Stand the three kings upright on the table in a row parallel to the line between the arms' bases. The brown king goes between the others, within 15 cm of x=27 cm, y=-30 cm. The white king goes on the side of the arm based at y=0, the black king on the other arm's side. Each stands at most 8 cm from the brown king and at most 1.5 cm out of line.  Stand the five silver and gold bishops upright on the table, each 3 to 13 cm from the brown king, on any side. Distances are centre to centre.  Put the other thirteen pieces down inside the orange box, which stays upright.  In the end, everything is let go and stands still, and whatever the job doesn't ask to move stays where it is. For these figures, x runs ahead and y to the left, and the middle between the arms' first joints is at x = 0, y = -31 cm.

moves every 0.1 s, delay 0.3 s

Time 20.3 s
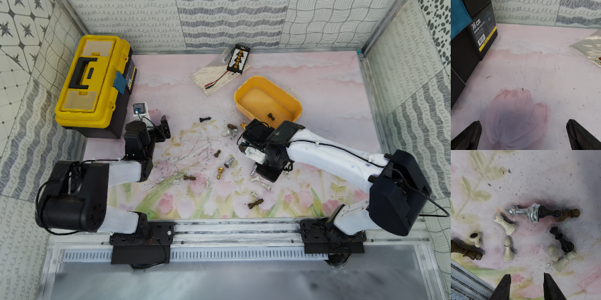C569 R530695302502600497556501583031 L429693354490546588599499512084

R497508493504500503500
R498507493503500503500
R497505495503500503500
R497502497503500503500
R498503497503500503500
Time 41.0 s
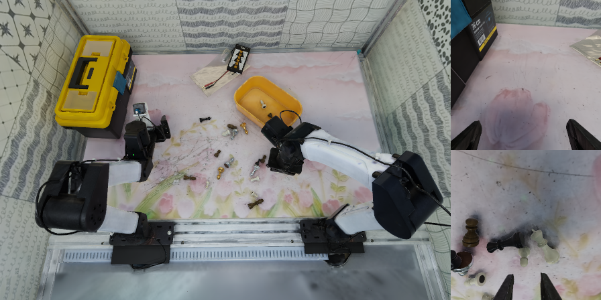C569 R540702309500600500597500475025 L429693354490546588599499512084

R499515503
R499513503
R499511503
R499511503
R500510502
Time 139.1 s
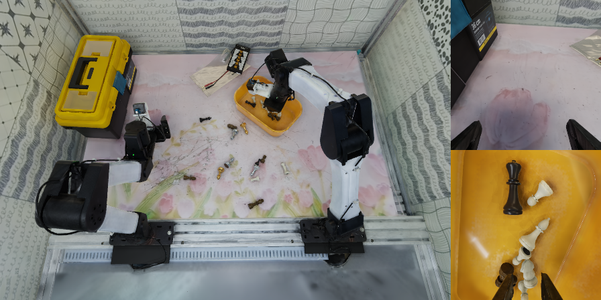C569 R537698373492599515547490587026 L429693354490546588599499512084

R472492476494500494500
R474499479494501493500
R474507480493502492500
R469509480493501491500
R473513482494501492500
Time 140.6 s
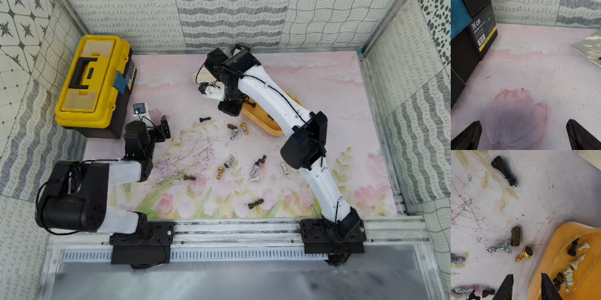C569 R500686356498599510542491591026 L429693354490546588599499512084

R497534499499501495500
R497528500500500496500
R495521501501500497500
R497521499501500496500
R498520498500500496500
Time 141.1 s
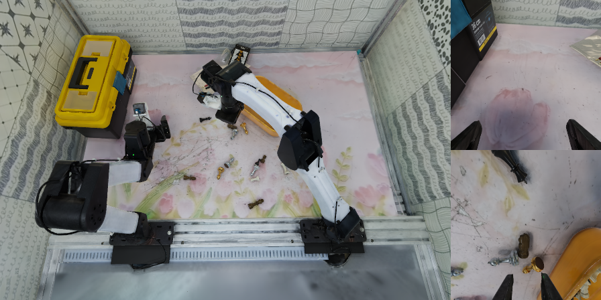C569 R499694355501600508542493591026 L429693354490546588599499512084

R498521498500500496500
R498519499500500497500
R498517498500500497500
R499515498500500496500
R499512498500500497500
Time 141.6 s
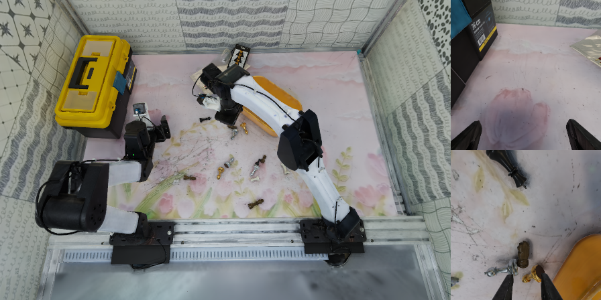C569 R498698355501600508542492590026 L429693354490546588599499512084

R499511498500499497500
R499511497500499496500
R500510497500499496500
R499509497500499496500
R500509497500499496500
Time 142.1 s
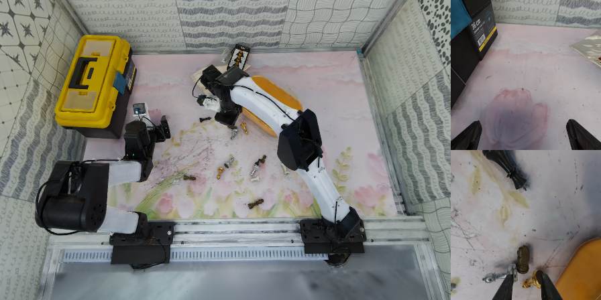C569 R498699355501600508542492590026 L429693354490546588599499512084

R499509497500499496500
R500509497500499496500
R500509497500499496500
R499509497500499496500
R500509497500499496500
R500509497500499496500
R500509497500499496500
R500509497500500496500
R500509497500499496500
R499509497500500497500
R500509497499500497500
R501509498
R501509498499500497500
R500509498
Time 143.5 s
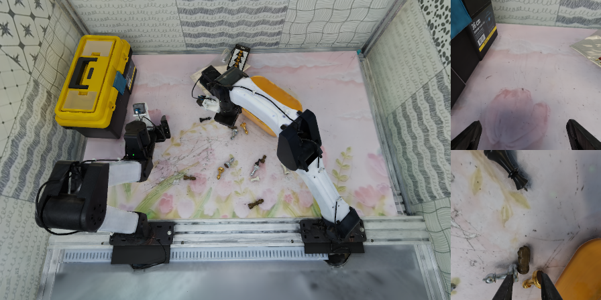C569 R498699355501600509542491590026 L429693354490546588599499512084

R500509498
R500509498
R500509498
R500515499499503497500
R500521499499505497500
R501525499499506497500
R501528499499506497500
R501525499499505497500
R500522500499503497500
R500522500499502497500
R501525499499501496500
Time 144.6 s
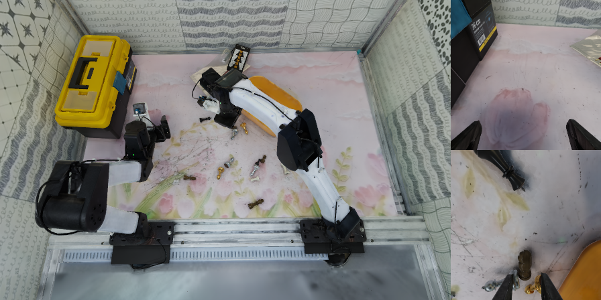C569 R498702355501600509547492588026 L429693354490546588599499512084

R502526498498501496500
R503526497498501496500
R502525497498501496500
R502523497498501496500
R502519498498501496500
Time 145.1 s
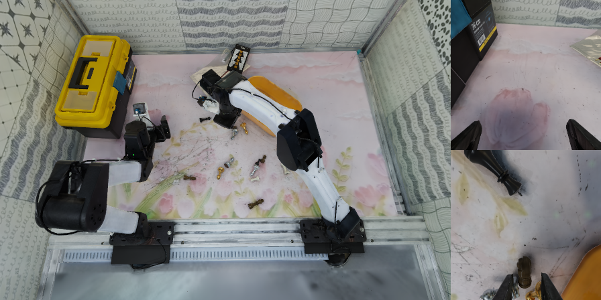C569 R497704356501600510548491587026 L429693354490546588599499512084

R502519498498500496500
R502519497498500496500
R502519497498500496500
R502519497498500496500
R503519497498500496500
R503519497498500496500
R503517497498500496500
R502514497498500497500
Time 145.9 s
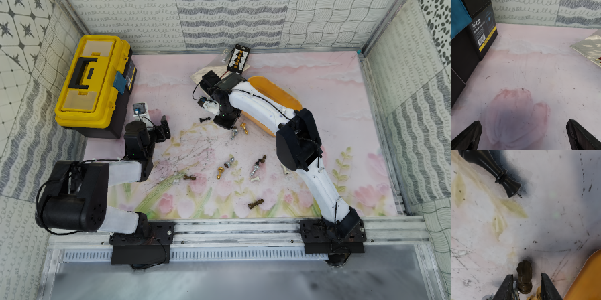C569 R497705356501599510548491587026 L429693354490546588599499512084

R501512498499500497500
R501512498499500497500
R501512498499500497500
R501512497499500497500
R501512497498500497500
R501511498
R501508498
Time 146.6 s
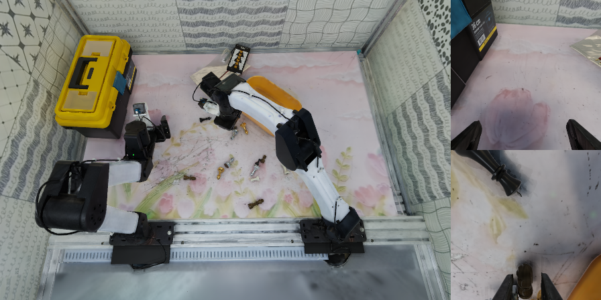C569 R498707356502600510548491587026 L429693354490546588599499512084

R500505500
R499502500
R499502500
R499502500
R499502500
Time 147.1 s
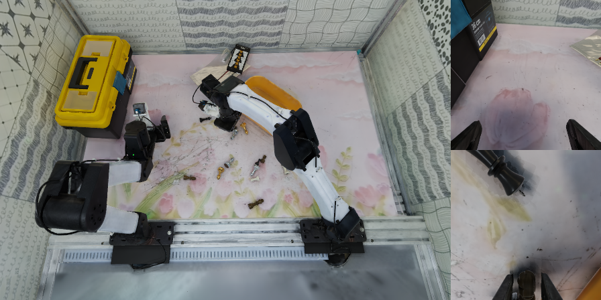C569 R498709355503600508548491587026 L429693354490546588599499512084

R499502500
R499502500
R499502500
hold
hold
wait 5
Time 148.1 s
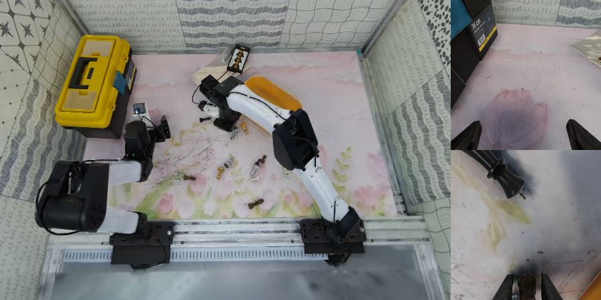C569 R498709355504600509548491587026 L429693354490546588599499512084

R501500500500500500474
R500500500500500500474
R500500500500500500485
R500500500500500500485
R500500500500500500485
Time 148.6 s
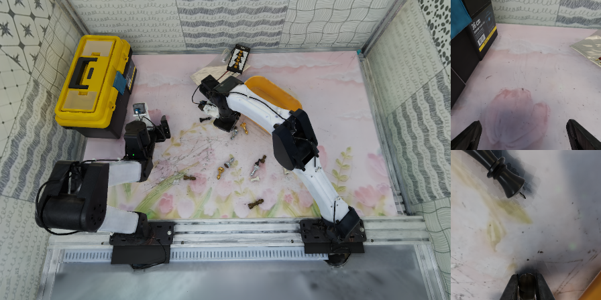C569 R498710355504600508548491587016 L429693354490546588599499512084

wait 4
R500492500
R500484500
R503464502
R506449502
R521442507501500501490
R537444510500500501490
R550463511498499500490
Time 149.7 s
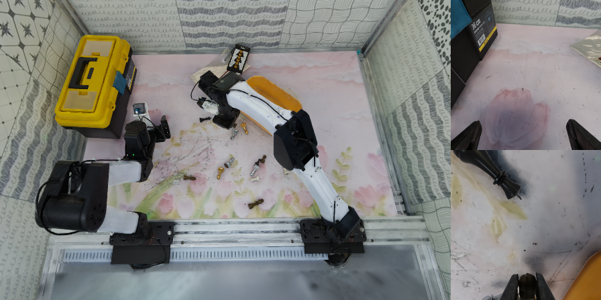C569 R496700357502599511548490587016 L429693354490546588599499512084

R553466519500499503490
R548466521503498506490
R529471515505497507490
R523482516506496508490
R524493518506495509490
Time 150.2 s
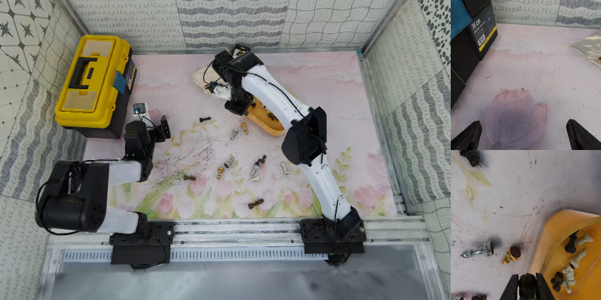C569 R513690363504600508550491586016 L429693354490546588599499512084

R529499521506495509490
R522494521507497509490
R514498520508497508490
R504502515508497508490
R501506510506496508490
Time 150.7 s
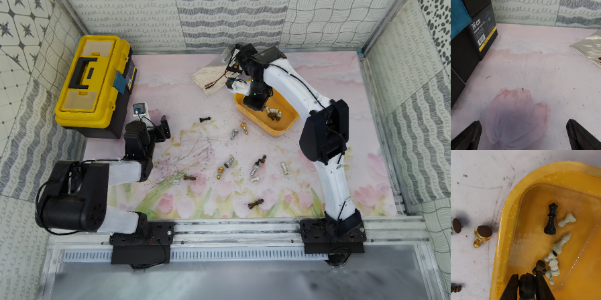C569 R525693368501600508550493586016 L429693354490546588599499512084

R501502510506497507490
R499497510507498507490
R499496510507499506490
R499496507506499506490
R499493507505499505490
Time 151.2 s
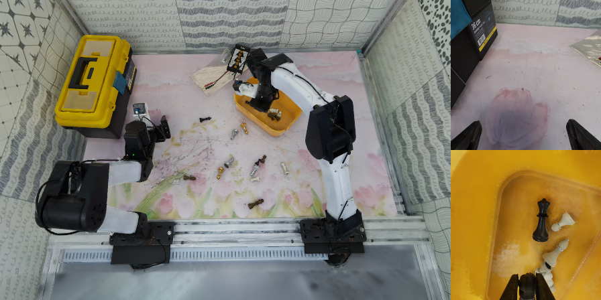C569 R527701370498599510548492587016 L429693354490546588599499512084

R499492507505499505490
R500489507505499505490
R501493505504499505490
R501494504503499504490
R501494504503499504490
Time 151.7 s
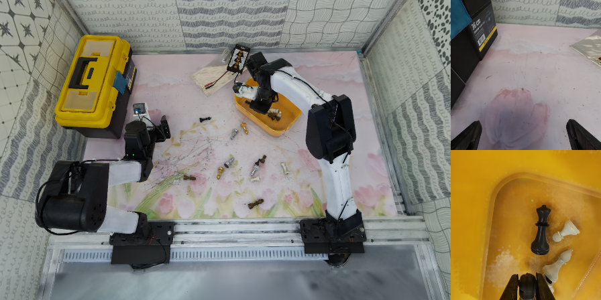C569 R527705371497599512548491587016 L429693354490546588599499512084

R501492504503499504490
R501492503503499504490
R502492502502499504490
R502491502502500504490
R501489503503500504514
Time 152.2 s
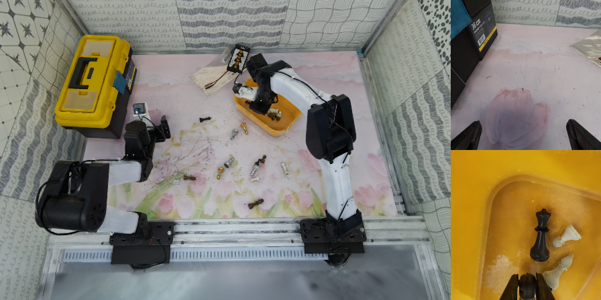C569 R527706371496599513547490587016 L429693354490546588599499512084

R501489503503500504512
R502489502502500504510
R502488503502500504500
R502488503502500504500
R502488502502500504500
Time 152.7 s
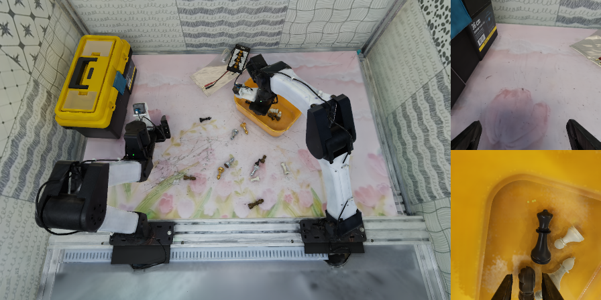C569 R527707371496599513547490588028 L429693354490546588599499512084

R502488502502500504500
R502488502502500504500
R502488502502500504500
R502488502502500504500
R501488503503499503500
R499488503503499503500
R498491503503499502500
R498496501
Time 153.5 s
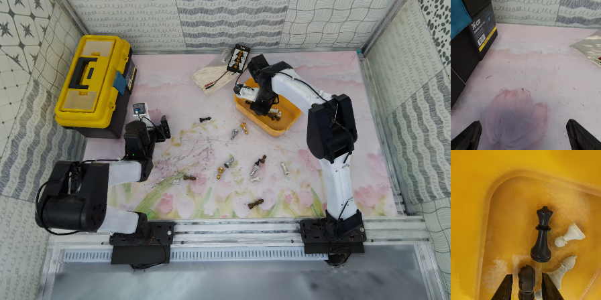C569 R528706371495599513548491587028 L429693354490546588599499512084

hold
R499498500
R499498501
R499497500
R499497501
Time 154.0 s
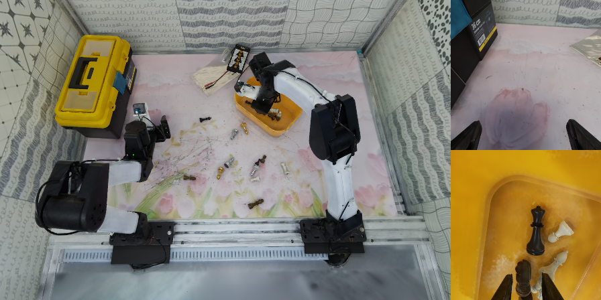C569 R527705371493599515548490587028 L429693354490546588599499512084

R499498500
R499498500
R499498500
R499498500
R499498500
R499498500
R499498500
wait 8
R500492500
R500483500
R500462498499498500500
R500443497500496500500
R500443486499489501500
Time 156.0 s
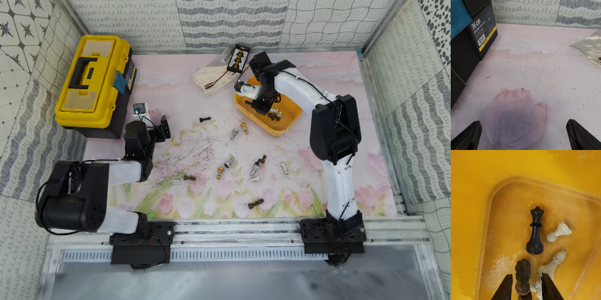C569 R527704371493599515548490587028 L429693354490546588599499512084

R502454472497481500500
R504476461494476499507
R505494458492473498507
R503507458492471498500
R500509461493470499500
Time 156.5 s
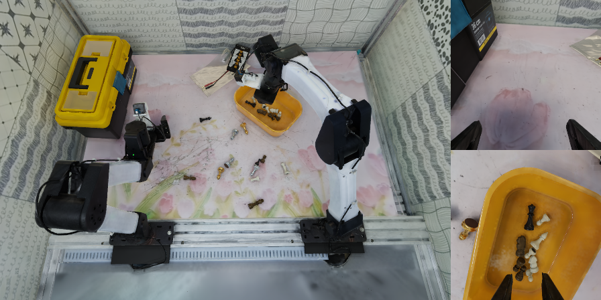C569 R527683368488598517536488593030 L429693354490546588599499512084

R498507463495470501500
R496504466497470502500
R495503466497470502500
R495504467497469502500
R495505466496469502500
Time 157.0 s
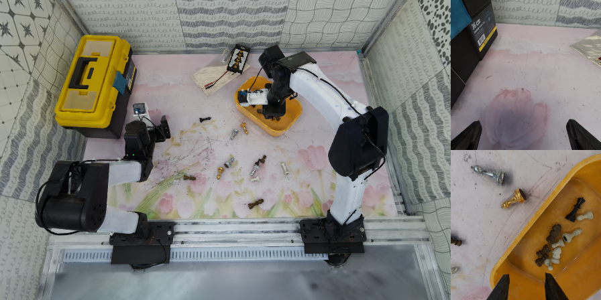C569 R530685353486599504502496600034 L429693354490546588599499512084

R497506465496470502500
R498506464496470502500
R498506464496470502500
R498510464496470502500
R498513464495470502500
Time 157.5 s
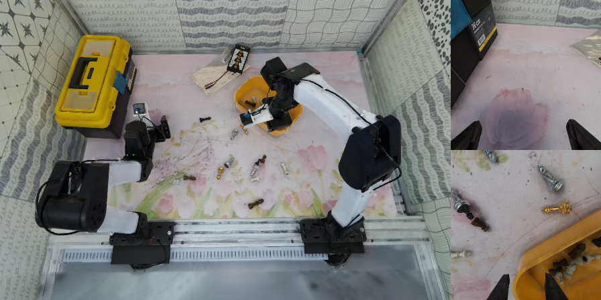C569 R530685341483599496467498594034 L429693354490546588599499512084

R498521467495473501500
R498524473496477501500
R498522479497482501500
R498520487498487501500
R497517492498492501500
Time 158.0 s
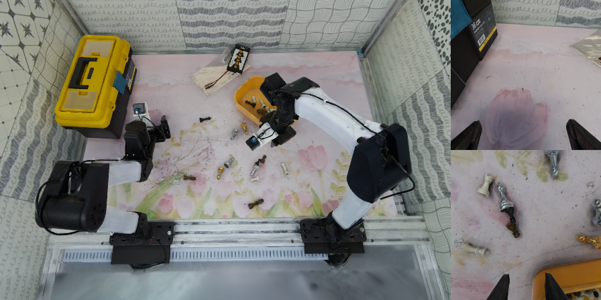C569 R530690328484598487437501578034 L429693354490546588599499512084

R497516494498495501500
R498516494498496500500
R498516493497497499500
R499513493497497499500
R499514494496498499500
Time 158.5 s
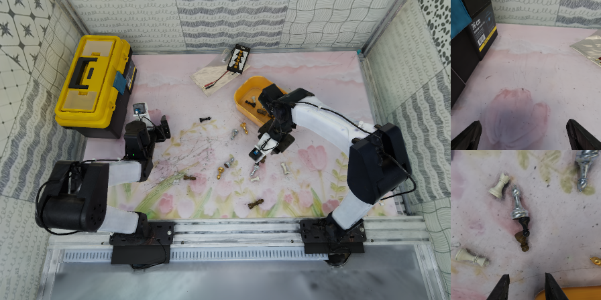C569 R530696326484598486430499571034 L429693354490546588599499512084

R500515493496498498500
R500517493495499498500
R501516492495499498500
R501514492494499498500
R501513492494499497500
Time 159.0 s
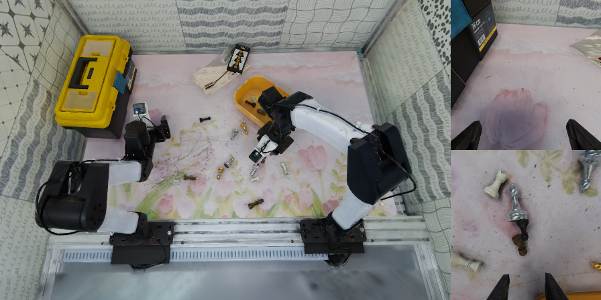C569 R529698326483598488429497570034 L429693354490546588599499512084

R501512492494499497500
R501512492494500497500
R502512492494500497500
R502512492494500497500
R502512491494500497500
R502512491494500497500
R502512491494499497500
R502512491494499497500
R502512491494500497500
R502512491494500497500
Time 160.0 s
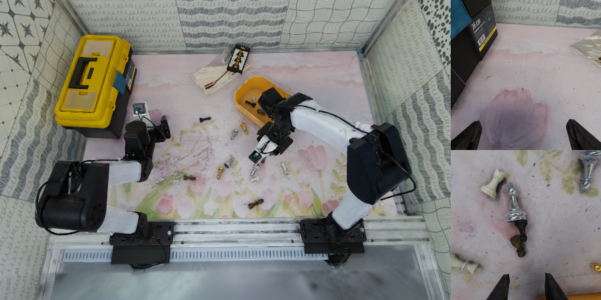C569 R529699326483598488428496570034 L429693354490546588599499512084

R502512491493500497500
R502511491493500497500
R502511491493500497500
R502511491493500497500
R502511491493500497500
R502511491493500497500
R502510492494500497500
R501505494496500498500
R500501496
R500500498
R500500498
hold
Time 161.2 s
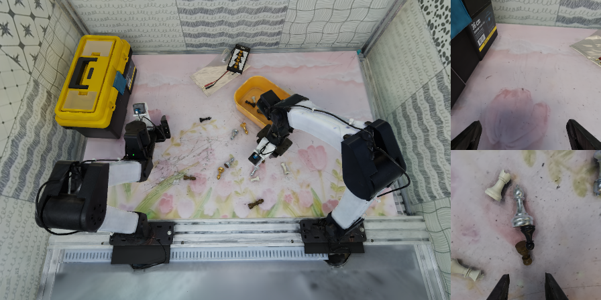C569 R529702324485597483428501570034 L429693354490546588599499512084

hold
R499506497499499499500
R498511497
R498515497500498500500
R498516498
R499512500
R498510502
R498510502
R499512501
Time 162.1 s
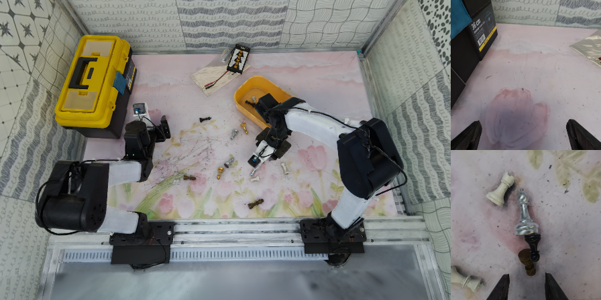C569 R529705323486597482427502569034 L429693354490546588599499512084

R499511500
R499510500
R499509500
R500507500
R500506500
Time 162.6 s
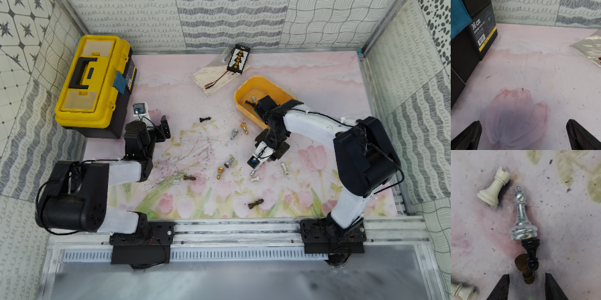C569 R529708323486597483427502569034 L429693354490546588599499512084

R500505500
R500505500
R500505499
R500504499
R500504499
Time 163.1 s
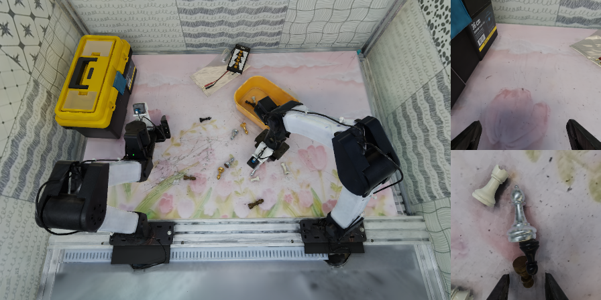C569 R529708324485597483427501569034 L429693354490546588599499512084

R500504499
R500504499
R500504499
R500504499
R500504499
R500502500
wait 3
R500500500500499500466
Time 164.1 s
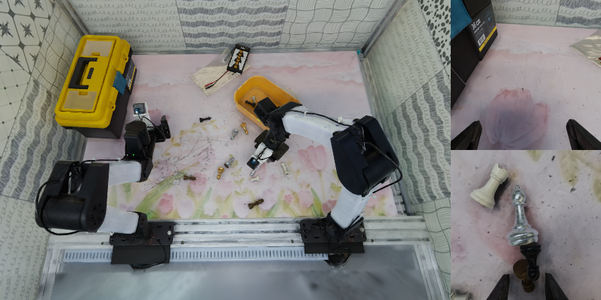C569 R529709323485597483427501568034 L429693354490546588599499512084

R500500500500499500466
R500500500500499500487
R500500500500500500491
R500500500500500500491
R500500500500500500491
hold
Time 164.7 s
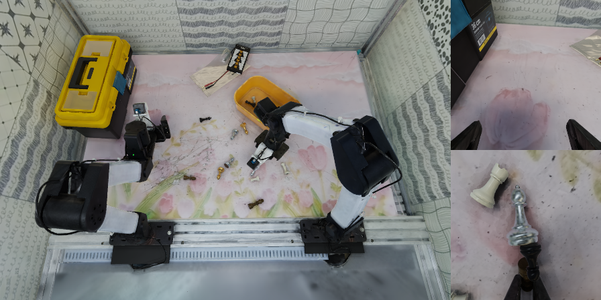C569 R529710323485597483427501568010 L429693354490546588599499512084

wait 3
R500492500
R500484500
R500464503500501500491
R499445507501503501491
R497434519505509504491
R498432525506515506491
R500447528506521507491
R502462532506525507491
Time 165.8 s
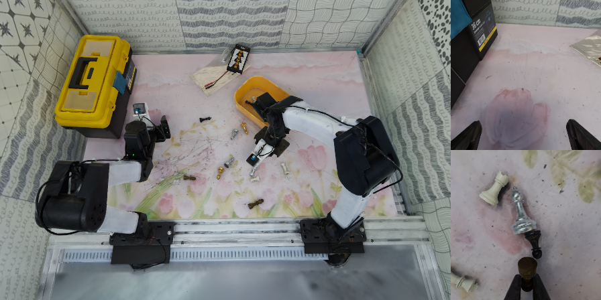C569 R527700326485597484427500569010 L429693354490546588599499512084

R501475534506527508491
R498480539508527509491
R494481546510528510491
R493482550512528511491
R492484552512528511491
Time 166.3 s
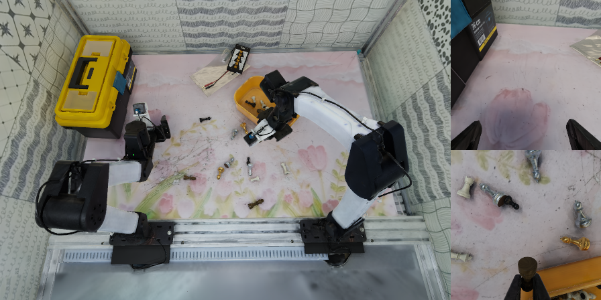C569 R526689337475597494447491585010 L429693354490546588599499512084

R493487552512528511491
R493488554512528511491
R493488556512529511491
R495487557513529511491
R496485559514530510491
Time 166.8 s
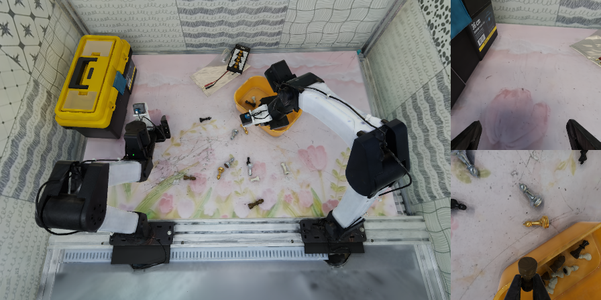C569 R524687350467594512476479595010 L429693354490546588599499512084

R497484560515530510491
R497482561515530510491
R498484562515531510491
R499485562516531511491
R499492561516531511491
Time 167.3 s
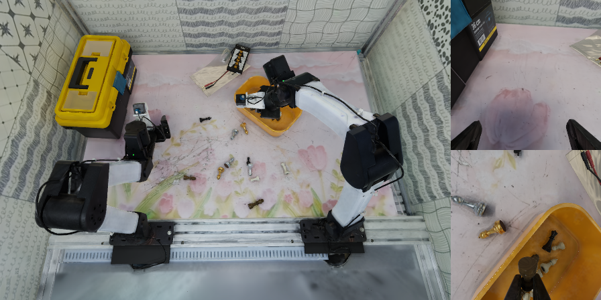C569 R521688364465589530508471595010 L429693354490546588599499512084

R499498560516530511491
R499506553515525509491
R500508545514520508491
R501505537513516507491
R501499529512512505491
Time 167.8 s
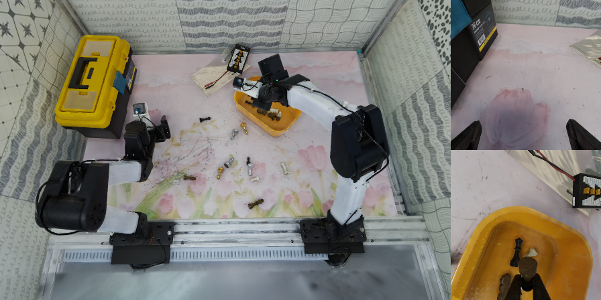C569 R520695379470583547539465585010 L429693354490546588599499512084

R502500522510509504491
R502501518509507503491
R502502515508505502491
R502502514507505502491
R502500514507504502491
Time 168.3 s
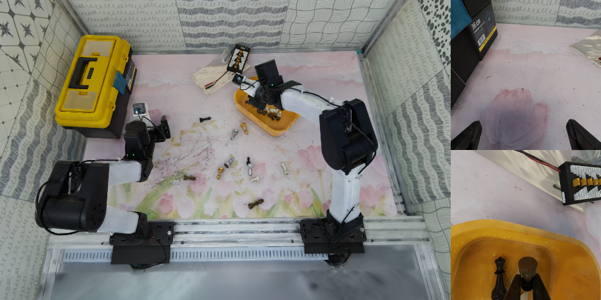C569 R520700385472579555549463579010 L429693354490546588599499512084

R501497514507504502491
R502497514507504502491
R502498513506504502491
R502500513506504502491
R503498512506504501491
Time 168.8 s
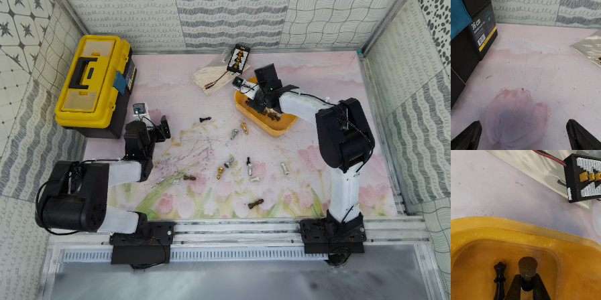C569 R520704385472578555549462578010 L429693354490546588599499512084

R503496512506504501491
R503494512506504501491
R503494511505504501491
R503494511505504501514
R503494511505504501512
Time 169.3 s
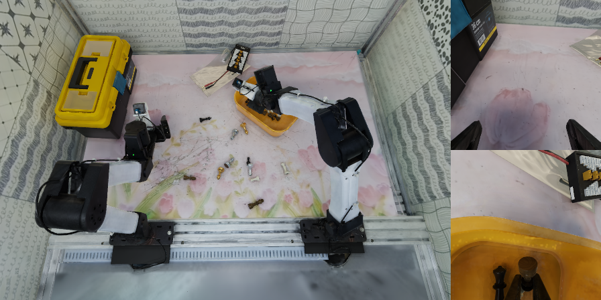C569 R520706386472578556549462578010 L429693354490546588599499512084

R503494511505504501510
R503493511505504501500
R503493511505504501500
R503493510505504501500
R502494509505503501500
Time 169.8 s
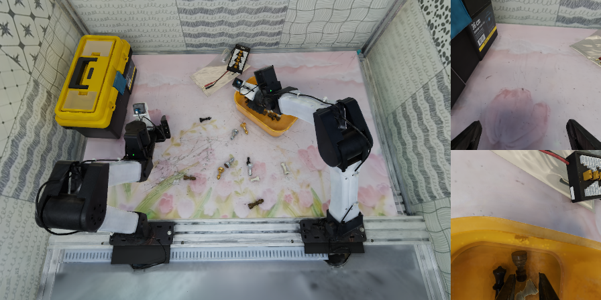C569 R520706386472578556550461578022 L429693354490546588599499512084

R502494509504503501500
R502495508504503501500
R502495508504503501500
R502495508504503501500
R502495508504503501500
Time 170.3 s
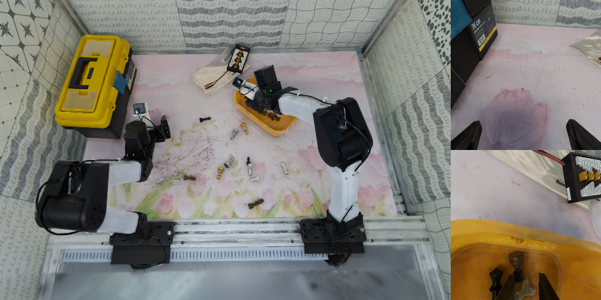C569 R520705387472577558551461577022 L429693354490546588599499512084

R502495508503503501500
R502495507503503501500
R502495507503503501500
R502495507503503501500
R502495507504503501500
R502495507504502501500
R502495507503502501500
R502496506503502500500
R502496506503502500500
R502496506503502500500
R502496506502502501500
R501496506
R501496506
